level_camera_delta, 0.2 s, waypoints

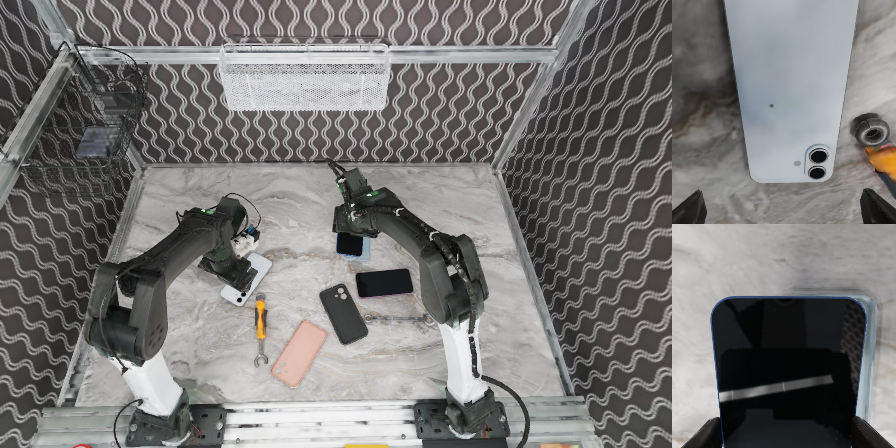R 61 867 566, -12 92 38, 99 15 -5, 71. L -237 875 412, 0 100 -1, 87 0 -49, 89. Camera 935, 2 83 55, 100 -2 0

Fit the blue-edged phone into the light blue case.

R506510518498501498487 L500500500500500500499
